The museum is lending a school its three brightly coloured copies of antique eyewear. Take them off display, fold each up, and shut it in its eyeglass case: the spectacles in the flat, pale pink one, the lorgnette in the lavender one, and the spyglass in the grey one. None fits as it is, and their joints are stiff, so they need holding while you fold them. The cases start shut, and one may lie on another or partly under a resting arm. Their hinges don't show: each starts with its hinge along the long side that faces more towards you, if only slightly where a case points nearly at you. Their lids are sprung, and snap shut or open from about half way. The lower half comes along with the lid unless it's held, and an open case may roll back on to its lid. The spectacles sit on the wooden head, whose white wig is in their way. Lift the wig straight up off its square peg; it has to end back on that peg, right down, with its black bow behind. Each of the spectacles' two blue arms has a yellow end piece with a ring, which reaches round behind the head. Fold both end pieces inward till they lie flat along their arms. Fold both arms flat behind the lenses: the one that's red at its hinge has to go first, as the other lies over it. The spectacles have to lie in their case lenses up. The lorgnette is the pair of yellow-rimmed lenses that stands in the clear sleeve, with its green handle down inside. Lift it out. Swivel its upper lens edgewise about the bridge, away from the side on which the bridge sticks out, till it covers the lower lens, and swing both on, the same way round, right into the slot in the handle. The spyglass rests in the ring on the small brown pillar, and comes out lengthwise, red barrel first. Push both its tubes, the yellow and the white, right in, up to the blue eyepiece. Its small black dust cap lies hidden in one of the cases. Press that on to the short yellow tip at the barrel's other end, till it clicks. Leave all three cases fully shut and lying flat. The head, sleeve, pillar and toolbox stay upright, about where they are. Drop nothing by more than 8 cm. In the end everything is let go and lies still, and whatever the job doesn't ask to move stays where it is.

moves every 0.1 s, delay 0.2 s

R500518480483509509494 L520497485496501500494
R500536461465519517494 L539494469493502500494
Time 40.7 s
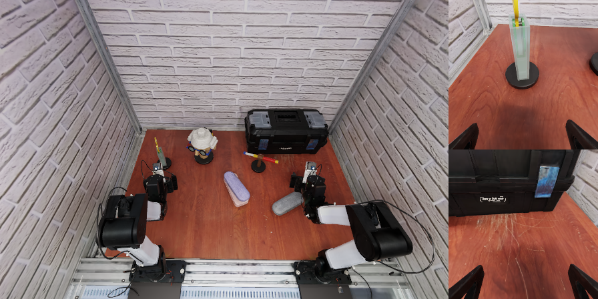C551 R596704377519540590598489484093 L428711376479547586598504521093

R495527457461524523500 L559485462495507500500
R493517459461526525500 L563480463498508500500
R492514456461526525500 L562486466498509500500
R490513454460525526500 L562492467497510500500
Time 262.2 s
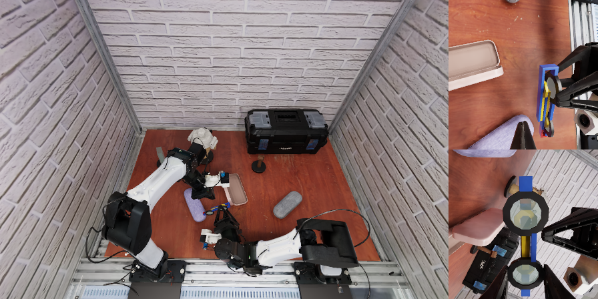C551 R500691330479513597449414501038 L490688340549586485501482402000

L493496499495502500500
L496498497496502499500
L497498496497502499500
L498498498
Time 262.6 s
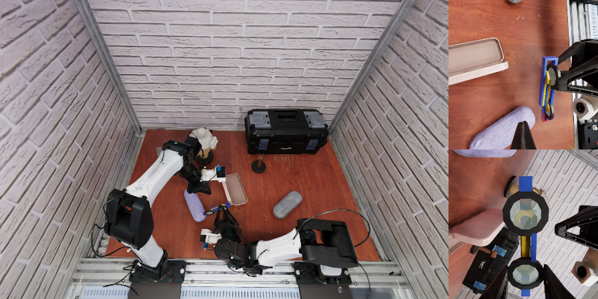C551 R500691330479513597449414501038 L487685342548586483500480402000

L499498499
L499498499
hold
hold
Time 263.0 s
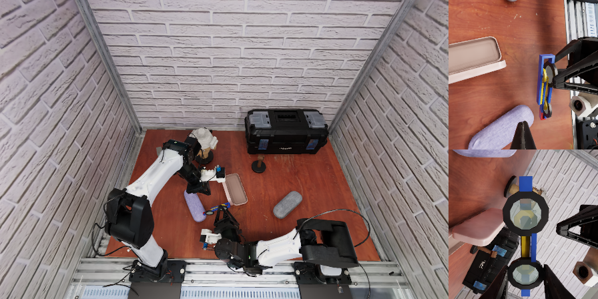C551 R500691330479513597449414501038 L486685341548586481499479402000

hold
hold
hold
hold
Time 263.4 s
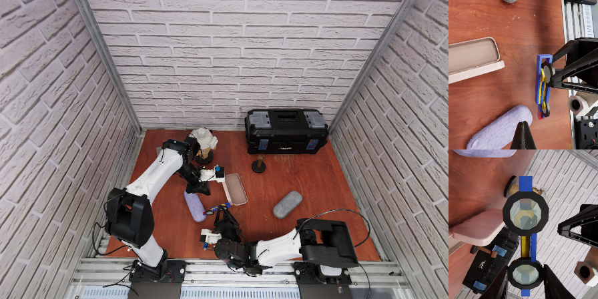C551 R500691330479513597449414501038 L486684341549585480498478402000

R512512502486500510490 L504505512495481501500
R525525505472501520490 L508509522489463502500
R533522507464505527490 L509514527485452503500
R538517508461509529490 L508518526483450504500
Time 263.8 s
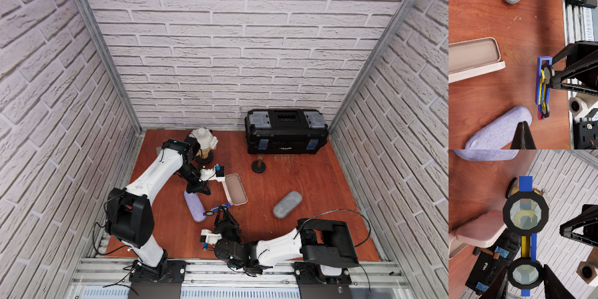C551 R502693331477520595456411508038 L487685343550585483510475404000

R537519504461513526490 L508518525483450504500
R534520502461515524490 L507517525484450504500
R530517501461519523490 L506518524484451504500
R528513500462521523490 L505519524485451505500
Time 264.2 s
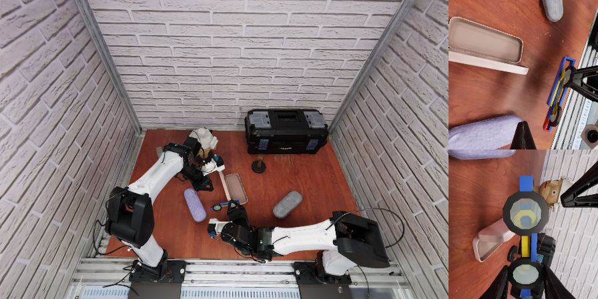C551 R512694336478545587487411543038 L489690349554584492552460425000

R526511500463524522490 L505518524485451506500
R525511498464526521490 L505519524485451506500
R523511499465528520490 L504520525485451506500
R521510498466530519490 L503523524485451507500
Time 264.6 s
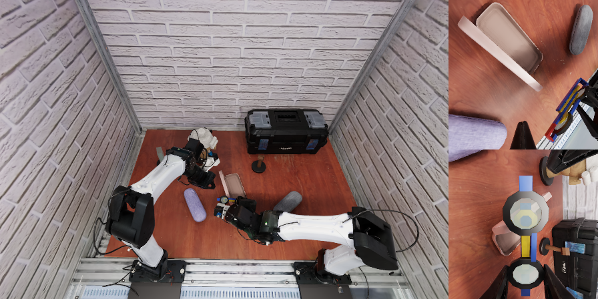C551 R518695339483564575516427567038 L491693353552585499577453458000

R518512499467532517490 L503523522486454507500
R516515499466533515490 L502522520487458507500
R514520500466534513490 L502517516492469506500
R514520500467535512490 L501513514496478505500
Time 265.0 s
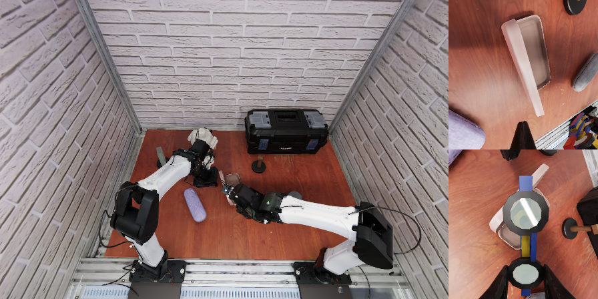C551 R522695344487580558552455573038 L493698358547588505588453502000

R509521502468536510490 L501506512500487503500
R504521504469536509490 L500502511503492503500
R497524510471534508490 L500500510504495503500
R492526513474532506490 L500500509504496503500
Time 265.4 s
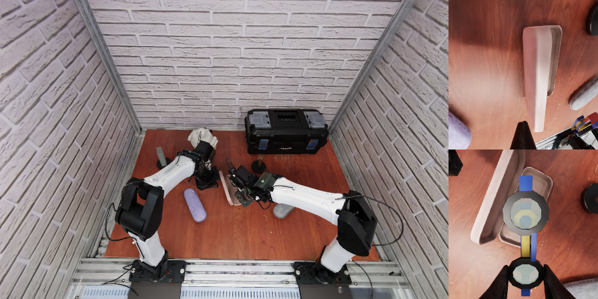C551 R524699350491592538580483558038 L494702360543590506587457523000

R491524512480523504490 L500500509504497502500
R491520510485516502490 L500500509505498502500
R497512500490508500490 L500500508504498502500
R501505494492504499490 L500500505503499502500
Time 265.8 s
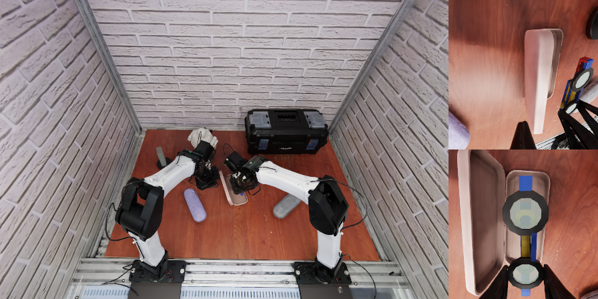C551 R519706360492597522594500534038 L494702360542591507587458525000

R505503490494502498490 L500500503
R506503490494502498490
R506503491495501497490
R506503491495501497490
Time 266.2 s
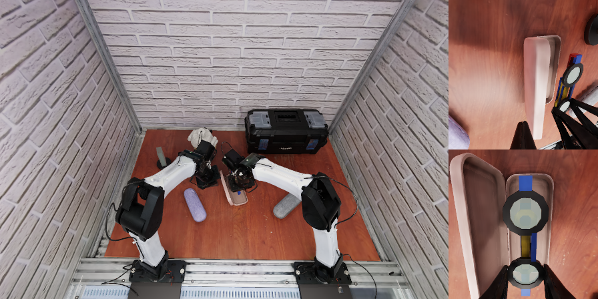C551 R517708361492598519596502529038 L494702362540591510588459525000

R505503493496501498490
R504503495497500498490
R503503497
R502502498
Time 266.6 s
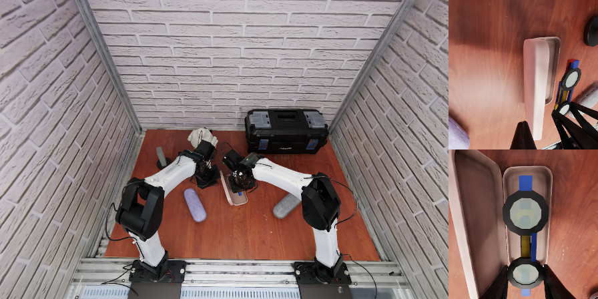C551 R518708360493598516596502528038 L494702362540591511588459525000

hold
hold
hold
R500509503
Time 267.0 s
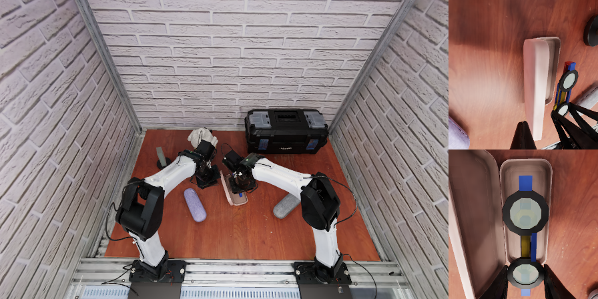C551 R519709359495599515596501528038 L494702362540591511588459525000

R500519505
R500526507
R501532506
R501529504
R499524503
R499519503
